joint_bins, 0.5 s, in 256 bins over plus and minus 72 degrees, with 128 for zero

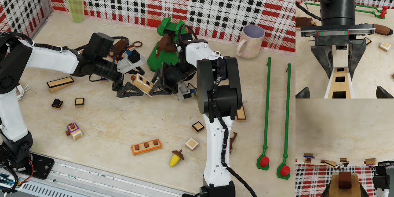R joints 23 119 91 -54 -45 102, 338 -30 90, -19 68 -71, -96 -26 0, 31. L joints -28 97 54 4 41 28, 324 6 127, 21 -86 -47, -97 -23 0, 91. Camera -397 -216 952, 62 17 -77, 27 -96 0

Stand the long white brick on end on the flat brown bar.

128 128 128 128 128 128 0 128 128 128 129 127 127 247
